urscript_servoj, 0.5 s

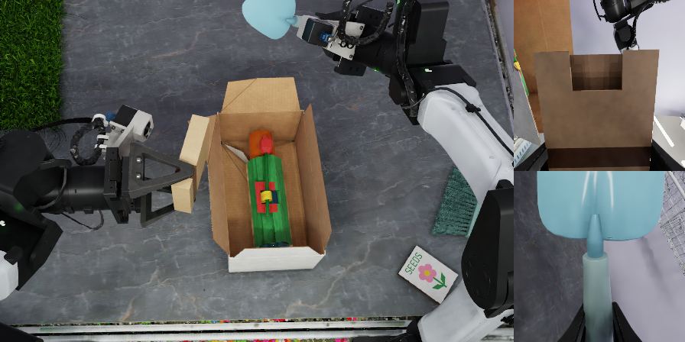R joints 7 103 76 -2 -32 -66, 499 -148 199, 66 62 -41, 68 -26 69, 26. L joints -22 65 31 30 65 -90, 212 55 248, 5 -100 -4, 8 -3 100, 80. Camera 0 -2 850, 36 -6 -93, -2 -100 5
servoj([0.1286, 1.8055, 1.3229, -0.0298, -0.5641, -1.1485]) # right
rq_move(184) # right
servoj([-0.3774, 1.1387, 0.5336, 0.5186, 1.1396, -1.5700]) # left
rq_move(36) # left

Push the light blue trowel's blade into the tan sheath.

servoj([0.2076, 1.9336, 1.4451, 0.2243, -0.7289, -1.2692]) # right
rq_move(255) # right
servoj([-0.3849, 1.1188, 0.5479, 0.5962, 1.1323, -1.5930]) # left
rq_move(149) # left
